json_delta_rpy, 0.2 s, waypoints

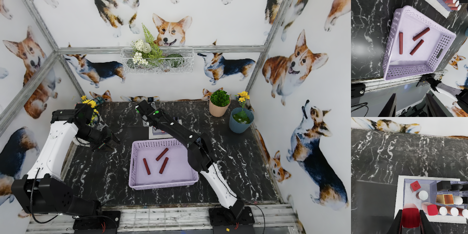R 474 65 151, 66 9 -75, 13 -99 0, 22. L 249 213 240, 5 -56 -83, 40 -75 53, 39. Camera -129 -44 889, 64 -2 -77, -3 -100 0

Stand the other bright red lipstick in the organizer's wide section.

{"right": {"position": {"x": 0.0, "y": 0.1, "z": -6.7}, "rotation": {"roll": -0.1, "pitch": -0.2, "yaw": 0.0}, "grip": 0.12}, "left": {"position": {"x": 0.0, "y": -0.2, "z": 0.0}}}
